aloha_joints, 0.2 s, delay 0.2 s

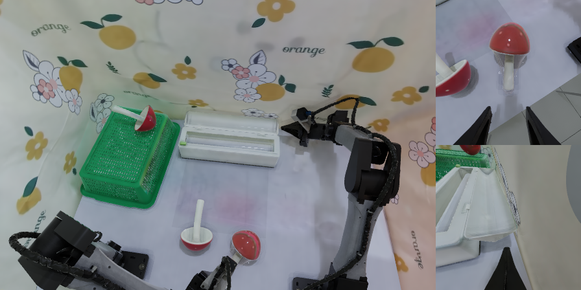R joints -2 139 97 -18 -67 -63, 517 -172 57, 23 91 -34, 97 -21 9, 0. L joints -111 94 59 -49 -35 -79, -15 -2 88, 51 -28 -81, -50 -87 -1, 50. Camera -69 -8 864, 51 7 -86, 14 -99 0
[-1.935, 1.647, 1.033, -0.858, -0.610, -1.374, 0.53, -0.038, 2.432, 1.692, -0.307, -1.165, -1.107, 0.00]

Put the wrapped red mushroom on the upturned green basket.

[-1.935, 1.647, 1.033, -0.858, -0.610, -1.374, 0.53, -0.033, 2.506, 1.729, -0.245, -1.167, -1.093, 0.00]
